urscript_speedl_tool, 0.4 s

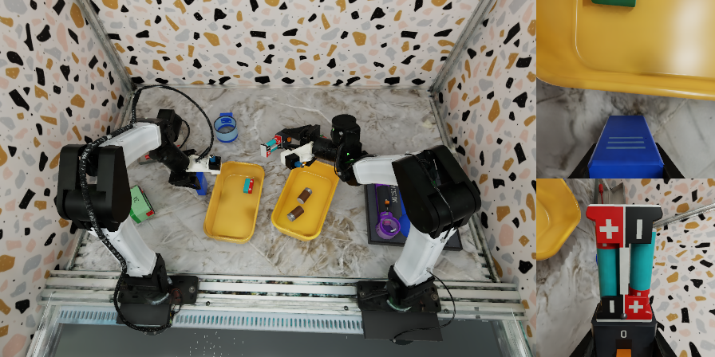R 38 698 531, -84 26 48, -4 -90 43, 44. L -224 786 449, 33 94 -1, -5 0 -100, 44. Camera 842, -2 87 50, 100 2 0

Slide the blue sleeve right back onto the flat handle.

speedl(in_tool([-0.023, 0.030, 0.018, -0.02, 0.01, 0.26]), a=5) # right
rq_move(174) # right
speedl(in_tool([0.051, 0.003, -0.096, 0.13, 0.14, 0.12]), a=5) # left
rq_move(174) # left
